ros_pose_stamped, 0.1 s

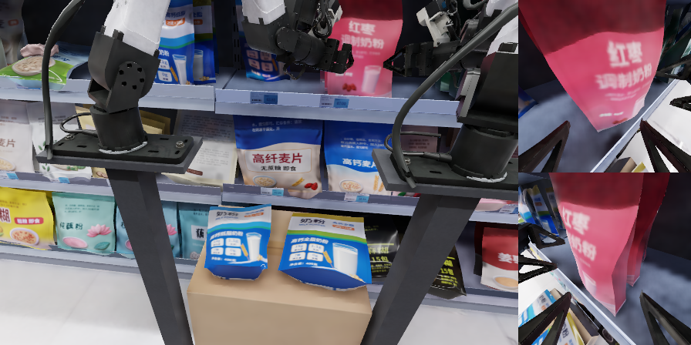R 393 -254 121, 75 59 -30, 61 -79 -5, 92. L 406 -93 120, 74 -60 -30, -62 -78 3, 92. Camera -362 3 282, 83 9 -56, 12 -99 1
right_pose: {position: {x: 0.3935, y: -0.2540, z: 0.1207}, orientation: {x: -0.769, y: -0.248, z: -0.552, w: 0.207}}
right_gripper: {position: 0.0918}
left_pose: {position: {x: 0.4062, y: -0.0935, z: 0.1200}, orientation: {x: 0.766, y: -0.257, z: 0.552, w: 0.208}}
left_gripper: {position: 0.0918}

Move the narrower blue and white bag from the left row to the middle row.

right_pose: {position: {x: 0.3243, y: -0.2391, z: 0.1343}, orientation: {x: -0.754, y: -0.234, z: -0.575, w: 0.215}}
left_pose: {position: {x: 0.3366, y: -0.0850, z: 0.1351}, orientation: {x: 0.760, y: -0.226, z: 0.574, w: 0.203}}
